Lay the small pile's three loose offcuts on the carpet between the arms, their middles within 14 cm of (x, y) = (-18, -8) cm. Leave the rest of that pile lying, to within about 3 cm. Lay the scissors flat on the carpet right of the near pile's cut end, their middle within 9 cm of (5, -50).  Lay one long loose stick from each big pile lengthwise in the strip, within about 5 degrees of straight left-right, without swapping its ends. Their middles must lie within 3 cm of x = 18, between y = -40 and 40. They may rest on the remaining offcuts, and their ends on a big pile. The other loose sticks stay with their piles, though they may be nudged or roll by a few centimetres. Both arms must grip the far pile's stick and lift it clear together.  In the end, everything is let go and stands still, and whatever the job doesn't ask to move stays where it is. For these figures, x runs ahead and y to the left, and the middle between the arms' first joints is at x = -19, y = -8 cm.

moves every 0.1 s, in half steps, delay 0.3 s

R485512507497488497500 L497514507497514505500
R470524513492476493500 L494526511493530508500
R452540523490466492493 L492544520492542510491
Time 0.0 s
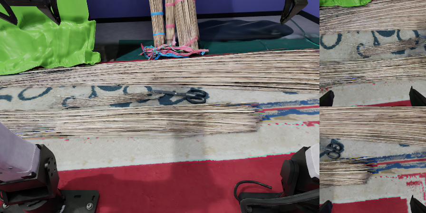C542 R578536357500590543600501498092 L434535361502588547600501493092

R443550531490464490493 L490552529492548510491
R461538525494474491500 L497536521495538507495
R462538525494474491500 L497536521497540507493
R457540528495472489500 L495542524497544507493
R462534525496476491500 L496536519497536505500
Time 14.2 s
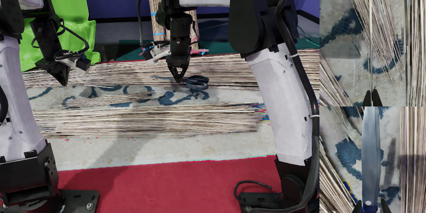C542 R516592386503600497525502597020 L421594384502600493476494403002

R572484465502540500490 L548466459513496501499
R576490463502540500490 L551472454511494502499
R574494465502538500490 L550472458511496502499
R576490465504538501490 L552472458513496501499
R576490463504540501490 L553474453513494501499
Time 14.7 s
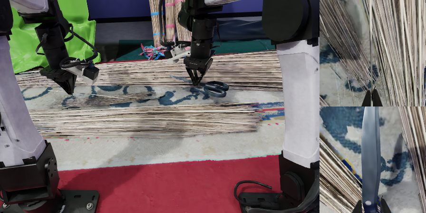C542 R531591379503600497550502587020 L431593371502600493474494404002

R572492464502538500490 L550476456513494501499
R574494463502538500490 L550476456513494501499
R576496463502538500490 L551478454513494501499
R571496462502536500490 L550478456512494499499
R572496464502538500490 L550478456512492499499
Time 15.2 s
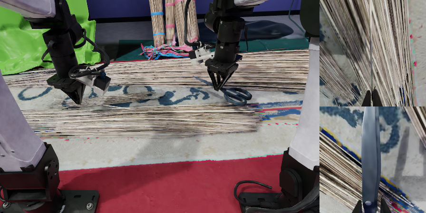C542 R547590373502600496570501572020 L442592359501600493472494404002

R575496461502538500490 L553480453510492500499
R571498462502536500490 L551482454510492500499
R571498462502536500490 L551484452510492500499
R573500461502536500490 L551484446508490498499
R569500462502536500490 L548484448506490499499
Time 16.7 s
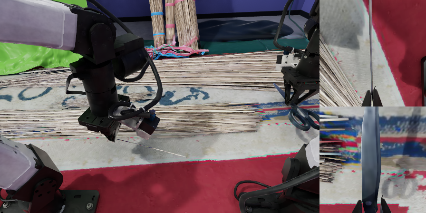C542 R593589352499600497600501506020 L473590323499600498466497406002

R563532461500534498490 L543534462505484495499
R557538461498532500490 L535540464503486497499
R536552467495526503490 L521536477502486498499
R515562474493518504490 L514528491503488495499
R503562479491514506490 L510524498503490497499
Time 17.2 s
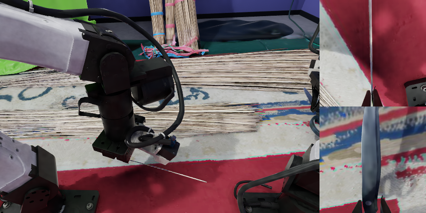C542 R608590346501600500598499482020 L482596311498600499467498406002

R502554479493512504490 L510518498502494498499
R502546481495512503490 L510514500503496495499
R498536480493508504490 L511506502503496495499
R496532482493506504490 L511502502503498495499
R497532484495504503490 L513502501503498495499
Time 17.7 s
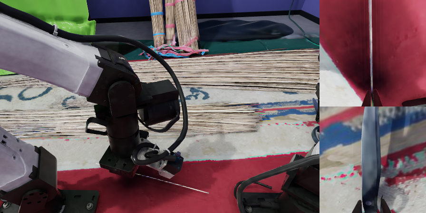C542 R612599344501600500596499472020 L482603309497600499471498404002

R497536484495504503490 L513504501503498495499
R494536483493504504490 L511506502503498495499
R492536483493504504490 L511506502503498495499
R492530483495504503490 L511502502503498495499
R495524485495504503490 L511496502503498495499
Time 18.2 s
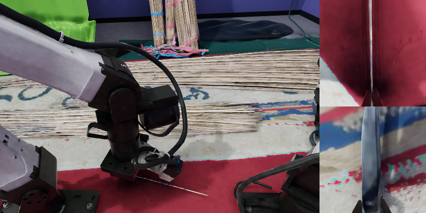C542 R613602343501600500595499470020 L482606309497600499471498404002

R495520485495504503490 L513494503503498495499
R495518485495502503490 L513492503503498495499
R495518485495502503490 L513492503503498495499
R495518485495502503490 L515492503503498493499
R495518485495502503490 L515492503503498493499
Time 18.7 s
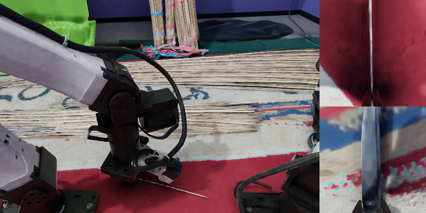C542 R613604343500600499595500470020 L482607309497600498471498404002

R495518485495502503490 L513492503503498493499
R495514489495502503490 L513492503503498493499
R499508494 L513492503503498493499
R499504496 L515492503503498493499
L515492503503498493499
L513492503503498495499
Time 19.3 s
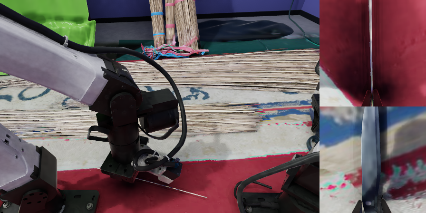C542 R612606342499600497595500469020 L482607308497600498471497404002

L513492503503498495499
R502502498500502498524 L513492503503498495524
R502502498500502498524 L513492503503498495524
R502500498500502498519 L513492503503498495515
L511492504503498495500
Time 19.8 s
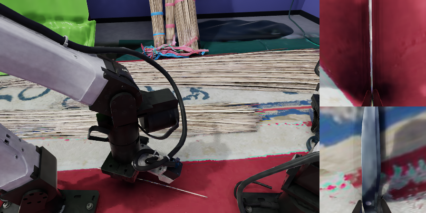C542 R612606341498600497595501469023 L482607309497600498471498404006

L509492504
L509492504
L509492504
R502484500 L509478504
R502468500 L509464504
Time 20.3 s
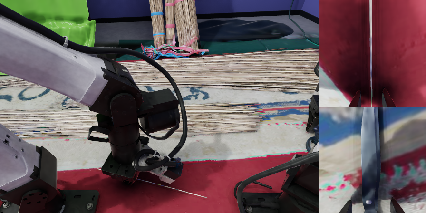C542 R612606341498600497595501469044 L483607308497600499472498404024

R502444502502510500500 L511428506503498495500
R508422510506520499500 L510402506503498495500
R519406520513534495500 L507390531505496493500
R517404523515542495500 L500390553505494493500
R509414523514544497493 L488424574503496495500
R504424528514542499493 L482456584503500495500
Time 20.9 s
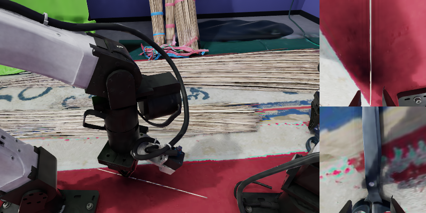C542 R610601339495600494593502463044 L483596308497600498473498404024

R503432530514538499500 L473480582
R498438535514536499500 L471490580500508502500
R494440544514536499500 L471494582500510502500
R490442547512536499500 L471494582500508502500
R484450555513534501493 L472494584500508502500
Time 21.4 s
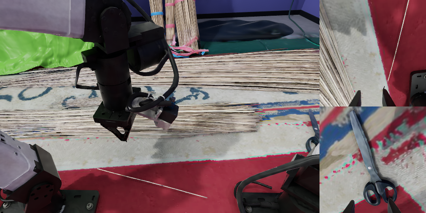C542 R612589341495600498580503441037 L480584323501600500481500402024

R482462557511536502493 L472494588500508500500
R480472556509536504500 L472494588502508500500
R480482556507536505500 L472496588502508500500
R480488556507536505500 L472496588502508500500
R480490556506536507500 L472496588502506500500
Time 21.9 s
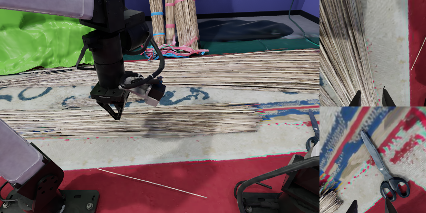C542 R610582349496600504565506425031 L474584340500600498484498401024

R482488559507536505493 L471496589
R483488563509536504493 L471496590502504500500
R483488563509536504500 L471498589
R483486563509536504500 L468502585500502500500
R483488563509536504500 L467504583
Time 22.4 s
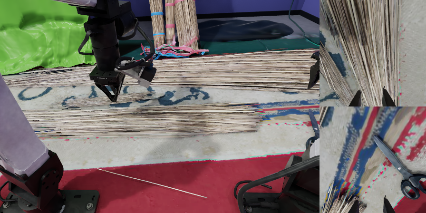C542 R606582357494600506547508412026 L469584357500600499485499401024

R481488564509536502500 L467504583
R483490561509534502494 L470522568498502500500
R484490557507530503494 L474534549
R489490550507526503500 L479540535
R490490545507522503500 L483532534
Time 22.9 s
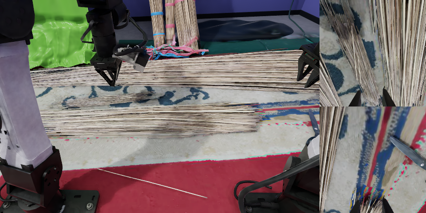C542 R603582367495599511527512404023 L465584375501600501487501401024

R492488539506516501500 L484524528
R492490537506510501500 L486522521
R491494535506504499500 L489520515
R491496535 L490522508
R491496533 L488524503
